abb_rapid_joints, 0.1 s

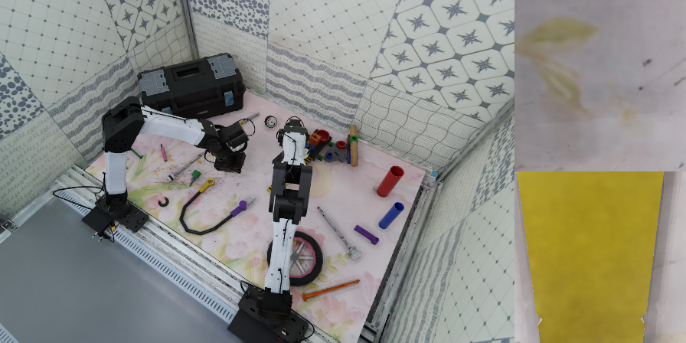R joints 24 137 114 -65 -1 35, 426 -107 17, 1 3 -100, -17 -98 -3, 39. L joints -36 112 73 -32 1 -56, 344 52 33, 25 -22 -94, 30 -91 29, 0. Camera -131 -339 964, 46 30 -84, 54 -84 0
T_ROB_R: MoveAbsJ [24.3,136.5,113.6,-64.7,-0.6,34.6], vmax, fine, tool0;
T_ROB_R: g_MoveTo 39.3;
T_ROB_L: MoveAbsJ [-35.9,111.6,72.8,-31.6,0.8,-55.6], vmax, fine, tool0;
T_ROB_L: g_MoveTo 0.0;

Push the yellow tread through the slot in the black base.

T_ROB_R: MoveAbsJ [24.1,136.6,113.5,-65.4,0.1,39.0], vmax, fine, tool0;
T_ROB_R: g_MoveTo 0.0;
